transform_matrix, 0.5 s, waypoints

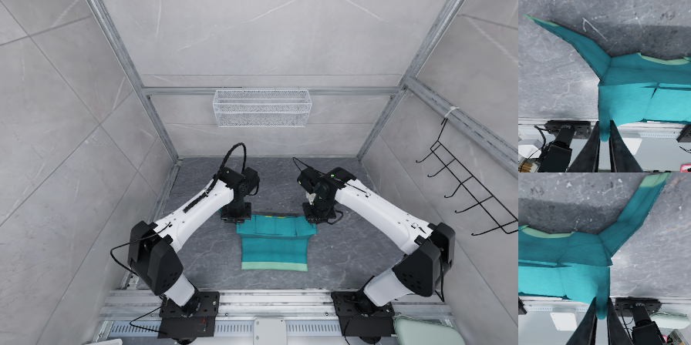R 240 -143 168, -3 -1 -100, 5 -100 1, 11. L 239 141 166, -4 2 -100, 1 -100 -2, 11. Camera -47 64 799, 64 0 -77, 0 -100 0
right matrix: 0.998 0.052 -0.026 0.240 0.052 -0.999 -0.015 -0.143 -0.027 0.013 -1.000 0.168; gripper: 0.011
left matrix: 0.999 0.007 -0.042 0.239 0.008 -1.000 0.024 0.141 -0.042 -0.024 -0.999 0.166; gripper: 0.011

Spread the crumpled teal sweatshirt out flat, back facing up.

right matrix: 1.000 0.027 -0.013 0.209 0.027 -1.000 -0.002 -0.142 -0.013 0.002 -1.000 0.160; gripper: 0.000
left matrix: 1.000 0.027 -0.015 0.210 0.027 -1.000 0.008 0.141 -0.015 -0.008 -1.000 0.159; gripper: 0.000
